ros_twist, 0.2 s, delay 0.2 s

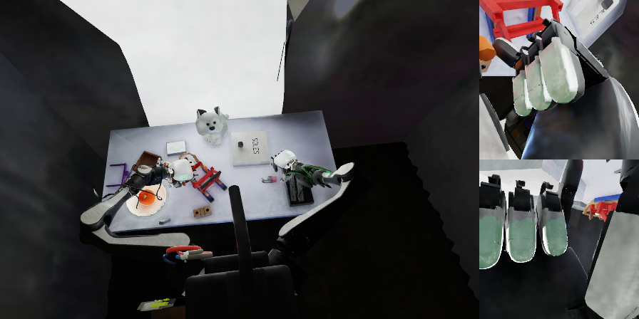R 386 -232 54, -22 53 -82, -92 -38 0, 40, tips 28 100 70, 35 37 77, 15 70 -3, 30 67 -19, 44 66 -31. L 353 228 119, -3 7 -100, 42 -90 -8, 15, tips 8 -94 84, 7 -52 87, 16 -80 19, 36 -79 13, 54 -79 7. Camera -182 -5 1281, 48 -3 -88, -9 -100 -1

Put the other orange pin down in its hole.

right_twist: {linear: {x: 0.002, y: 0.002, z: 0.004}, angular: {x: 0.02, y: 0.01, z: 0.01}}
right_gripper: {position: 0.039}
right_thumb: {thumb_x: 0.000, thumb_y: 0.000, thumb_z: 0.000}
right_index: {index_x: 0.000, index_y: 0.000, index_z: 0.000}
right_middle: {middle_x: 0.000, middle_y: 0.000, middle_z: 0.000}
right_ring: {ring_x: 0.000, ring_y: 0.000, ring_z: 0.000}
right_little: {little_x: 0.000, little_y: 0.000, little_z: 0.000}
left_twist: {linear: {x: 0.071, y: -0.039, z: -0.049}, angular: {x: 0.02, y: -0.02, z: 0.11}}
left_gripper: {position: 0.000}
left_thumb: {thumb_x: 0.000, thumb_y: 0.000, thumb_z: 0.000}
left_index: {index_x: 0.000, index_y: 0.000, index_z: 0.000}
left_middle: {middle_x: 0.000, middle_y: 0.000, middle_z: 0.000}
left_ring: {ring_x: 0.000, ring_y: 0.000, ring_z: 0.000}
left_little: {little_x: 0.000, little_y: 0.000, little_z: 0.000}
